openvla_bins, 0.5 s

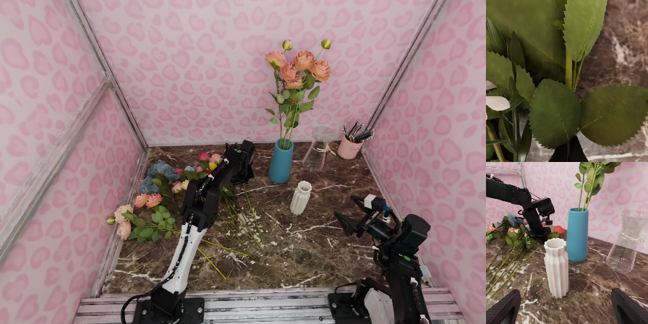R 341 147 743, -63 -53 56, 77 -50 40, 91. L -4 87 1033, 5 43 90, 96 -28 8, 2. Camera 876, -1 -63 -77

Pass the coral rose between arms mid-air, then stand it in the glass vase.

128 128 128 128 128 128 255 126 78 75 184 116 137 0
